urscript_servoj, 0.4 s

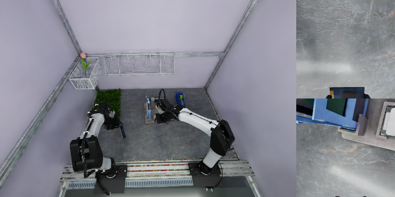R joints 40 100 78 -42 -13 31, 299 -4 126, 19 44 -87, 26 -88 -39, 24. L joints 8 84 59 -57 26 -14, 280 271 109, 19 -42 -89, 31 -84 46, 29. Camera -110 73 889, 63 -2 -77, -3 -100 0
servoj([0.7032, 1.7499, 1.3669, -0.7282, -0.2190, 0.5352]) # right
rq_move(189) # right
servoj([0.1440, 1.4669, 1.0332, -0.9920, 0.4532, -0.2500]) # left
rq_move(175) # left

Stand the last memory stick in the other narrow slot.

servoj([0.7807, 1.6053, 1.2757, -0.5737, -0.3396, 0.6288]) # right
servoj([-0.0005, 1.3383, 0.9704, -0.8548, 0.5519, -0.4620]) # left
rq_move(255) # left
